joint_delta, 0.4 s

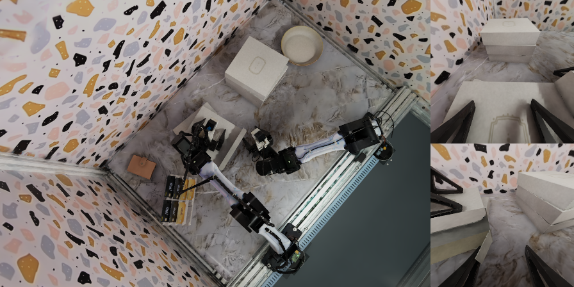R joints 58 129 79 0 65 45, 388 18 66, 92 -26 -31, -27 -96 3, 69. L joints -7 140 114 -35 60 57, 522 94 101, 14 -89 -43, -99 -15 -1, 90. Camera 367 282 1164, 10 -13 -99, -79 -62 0

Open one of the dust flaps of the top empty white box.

R479460411589490466501 L502503492472468504500
